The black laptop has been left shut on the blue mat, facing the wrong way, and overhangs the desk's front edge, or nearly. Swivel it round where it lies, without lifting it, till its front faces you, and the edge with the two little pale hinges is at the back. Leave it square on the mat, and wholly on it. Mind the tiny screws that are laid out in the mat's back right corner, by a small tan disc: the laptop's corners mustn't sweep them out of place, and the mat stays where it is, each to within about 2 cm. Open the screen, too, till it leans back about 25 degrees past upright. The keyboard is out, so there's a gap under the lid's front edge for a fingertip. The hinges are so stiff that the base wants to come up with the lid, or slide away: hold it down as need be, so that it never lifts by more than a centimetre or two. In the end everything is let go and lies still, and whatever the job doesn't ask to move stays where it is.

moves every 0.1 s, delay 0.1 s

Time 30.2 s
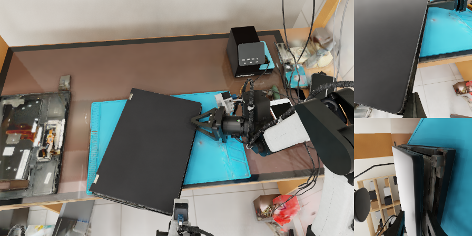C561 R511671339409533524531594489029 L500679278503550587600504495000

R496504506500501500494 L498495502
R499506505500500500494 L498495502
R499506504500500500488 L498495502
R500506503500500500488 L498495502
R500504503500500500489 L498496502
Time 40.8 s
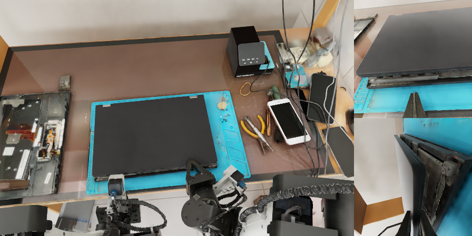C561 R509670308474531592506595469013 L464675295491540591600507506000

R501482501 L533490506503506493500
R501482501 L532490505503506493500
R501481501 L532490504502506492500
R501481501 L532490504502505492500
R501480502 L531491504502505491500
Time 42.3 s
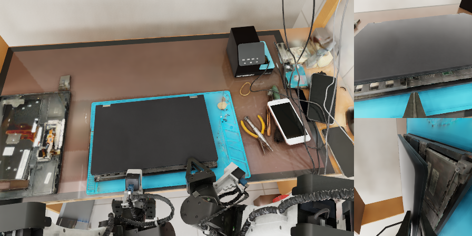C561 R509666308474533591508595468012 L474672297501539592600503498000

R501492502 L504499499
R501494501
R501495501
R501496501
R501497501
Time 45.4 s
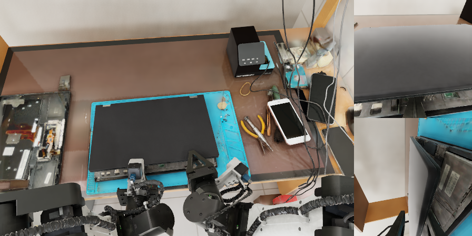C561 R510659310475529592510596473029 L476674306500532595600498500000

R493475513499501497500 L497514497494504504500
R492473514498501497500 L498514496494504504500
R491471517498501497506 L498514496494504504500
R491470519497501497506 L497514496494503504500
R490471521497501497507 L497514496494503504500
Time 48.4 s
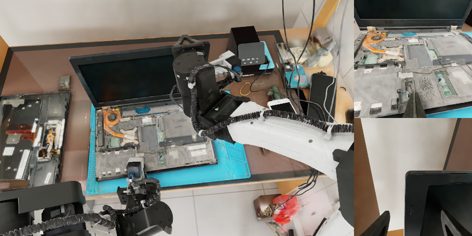C561 R505620365491520598510598481069 L476674306502533594600495500000

R478538528493488497500 L495513494494503506500
R479537522492488497500 L495513494494503507500
R480538519492488497500 L495513494494503507500
R480538518492488497500 L495513494494503507500
R480539519492489497500 L495513494494503506500
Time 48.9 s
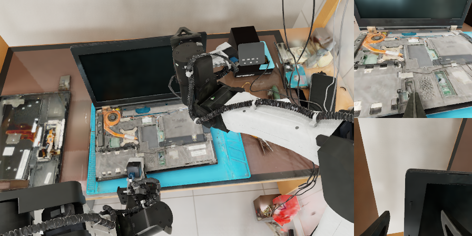C561 R504620371490519598511598482069 L476674306502533594600495500000

R480539520492489497500 L495514494494503506500
R480540519492489498500 L495513494494503506500
R481540519492488498500 L495513494494503506500
R481539516492488498500 L495513494494503507500
R481539514492488497500 L495513494494503507500
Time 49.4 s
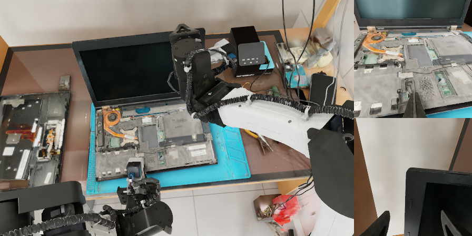C561 R504621375491518598510598483069 L476674306502533594600495500000

R482538512492489497500 L495514494494503507500
R482538511492489497500 L495513494494503506500
R482538510492489497500 L495513494494503506500
R482538510492489497500 L495513494494503506500
R482537508492489497500 L495513494494503507500
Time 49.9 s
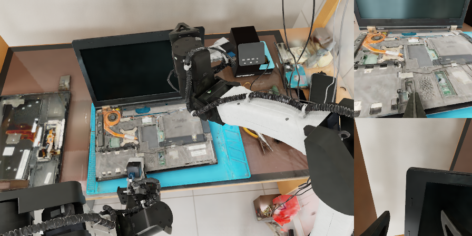C561 R504621377490518598510598483069 L476674306502533594600495500000

R483535503491489497500 L495514494494503507500
R485531498492490497500 L495514494494503507500
R486524495493491497500 L495513494494503506500
R487517493494492498500 L495513494494503506500
R488515493495493498500 L495513494494503506500
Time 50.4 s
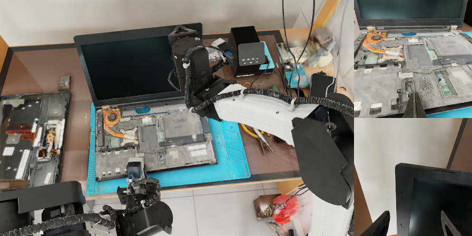C561 R502627380486522597512597480069 L476674306502533594600495500000

R490512494496495499500 L495513494494503506500
R493508495497496499500 L495513494494503506500
R495505496 L495513494494503507500
R497503497 L495513494494503507500
R499499498 L495513494494503507500
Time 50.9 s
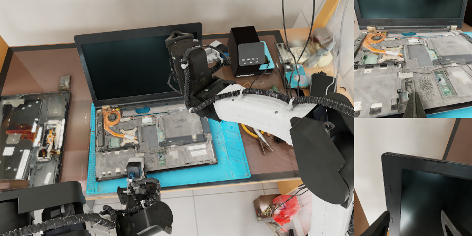C561 R500631379482526595515596476069 L476674306502533594600495500000

R501498499 L495513494494503506500
R501498499 L495513494494503506500
R502498499 L495513494494503506500
R502498500 L495513494494503507500
R502498500 L495513494494503507500
R501498500 L495514494494503507500
L495513494494503506500
L495513494494503506500
R500496500 L495513494494503506500
R500495500 L495513494494503506500
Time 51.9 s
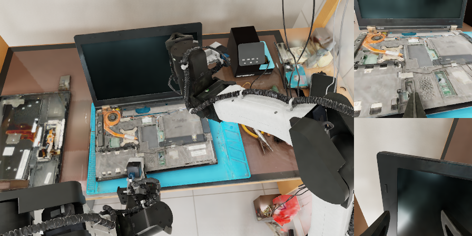C561 R500632379482527595516596476069 L476674306502533594600495500000

R500495500 L495513494494503507500
R502494492 L495506493494502507500
R504493483 L495499491494502506500
R510490471 L490492484494499506500
R514476462504501503500 L485485480497495505500
R513460468507502506500 L485483482499494503500
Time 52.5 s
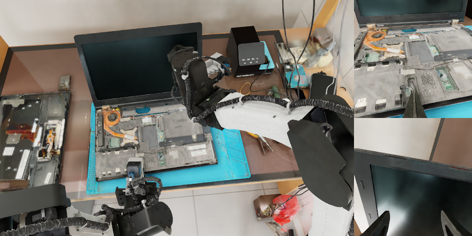C561 R502640373482533592520593470069 L475674304502538592600499498000

R519453472509503507500 L480485482503490501500
R526457474509503507500 L476485482506486498500
R526466477507503505500 L482482485509487495500
R527467476507503505500 L477482489512486494500
R528465476507503505500 L471485492513485495500
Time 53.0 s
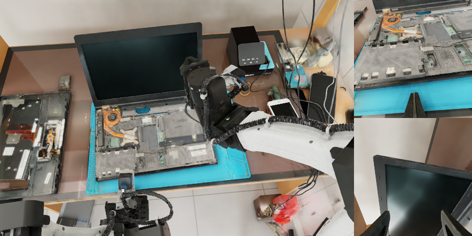C561 R510635360481532593519594471069 L467677295491547588600507506000

R526469477506503505500 L476485495514488495500
R517469487507503505500 L480485499515490494500
R508474495506503504500 L478489501513491495500
R504481499505503503500 L479491504511493496500
R504482499505502503500 L480493506509495498500
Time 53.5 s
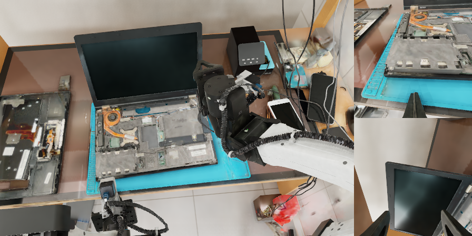C561 R516631354481530593517595473069 L456678292478542588597503523000

R503481499505502503500 L485494510507497499500
R503481499505502503500 L491494515507498498500
R502480500505502503500 L499493514506500497500
R500500500500500500500 L500500500500500500500
R500500500500500500500 L500500500500500500500
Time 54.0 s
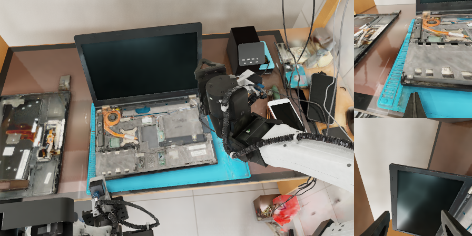C561 R517629354482528594516596475069 L449678294474538589596506526000

R500504500
R500504500
R499504500
R500504500
R500504500 L503497499500501496500
R500504500 L504495500501501492500
R500504500 L504493501501501492500
R499504500 L506491504502501492500
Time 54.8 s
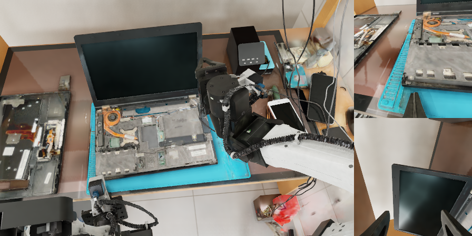C561 R517628354482527595515596475069 L449678294474538589596505526000

R500504500 L506492506502501495500
R500504500 L506492507503501496500
R499504500 L506492510504501496500
R500504500 L506492512504501495500
R500504500 L507491513504501494500
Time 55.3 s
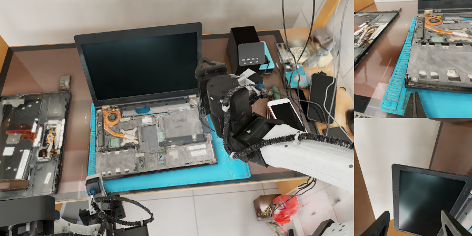C561 R517628354482527595515596475069 L447678295474540588596506526000

R500504500 L508491513504501494500
R499504500 L510491514504502494500
R499503500 L510491515505502494500
R499503500 L511491515505501494500
R500504500 L511490517505500493500
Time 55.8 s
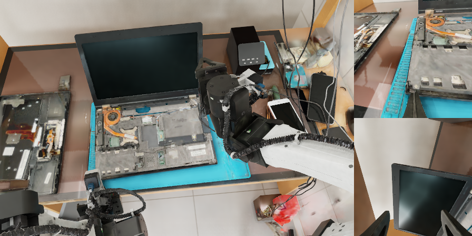C561 R517628354482527595515596475069 L446678298475541588597507525000

R500503500 L512490514505500493500
R499503500 L512490511505500492500
R500500500500500500500 L500500500500500500500
L500500500
hold
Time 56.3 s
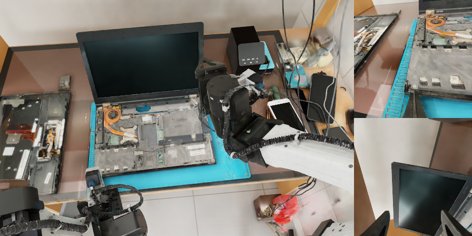C561 R517628354482527595515596475069 L446678299474540588597509524000

hold
L502495495
L504490490
L505479484
L507468481
L507458484503498498500
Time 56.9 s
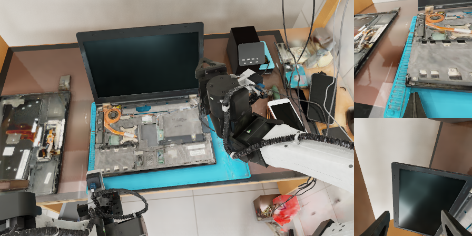C561 R517628354482527595515596475069 L447678296474544586597512523000

L504454490507497498500
L501455494508497499500
L500464498508499499500
L503466500508500498500
L506467502509501497500
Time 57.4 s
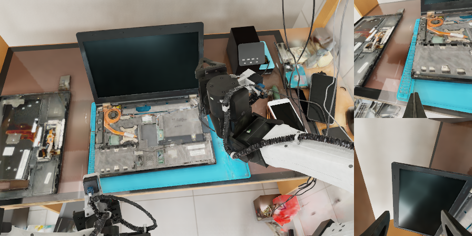C561 R517628354482527595515596475069 L447669290470546584595514526000

L511467502509502496500
L512469503509503495500
L512470503509503495500
L511471503509503495500
L513471503508503495500
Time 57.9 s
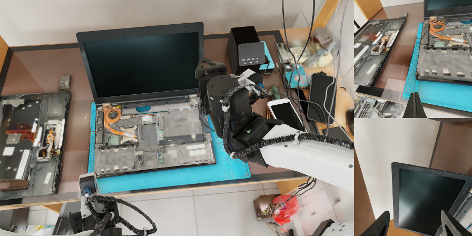C561 R517628354482527595515596475069 L446665289468545583595515528000

L513472503508504494500
L512475504508504494500
L511477504508504494500
L511479505508504495500
L512480505508504494500
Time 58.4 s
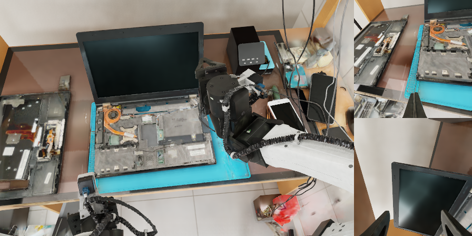C561 R517628354482527595515596475069 L446662288468545583595516528000

L513480506509504494500
L514481506509504494500
L512482506508504495500
L508486505507503498500
L504490505506503499500
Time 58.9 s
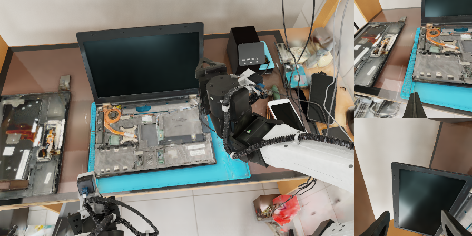C561 R517628354482527595515596475069 L449659289472544585596510527000

L503494504505502500500
L501497502503501500500
hold
hold
hold
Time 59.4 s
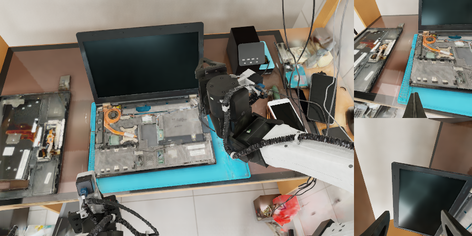C561 R517628354482527595515596475069 L450657290473540588596508526000

hold
hold
hold
hold
hold
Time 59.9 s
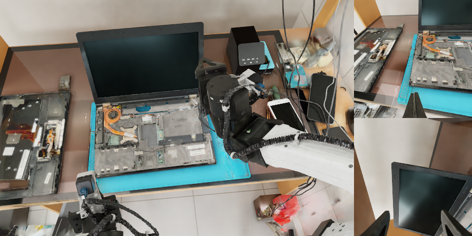C561 R517628354482527595515596475069 L450657290473540588596508526000

hold
hold
hold
hold
hold
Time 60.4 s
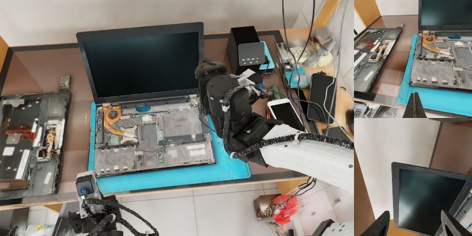C561 R517628354482527595515596475069 L450657290473540588596508526000

hold
hold
hold
hold
hold
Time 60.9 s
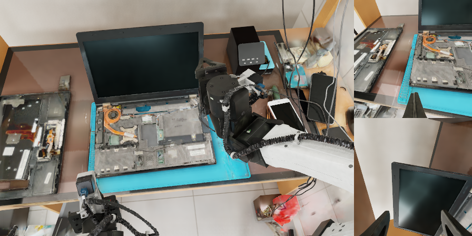C561 R517628354482527595515596475069 L450657290473540588596508526000

done
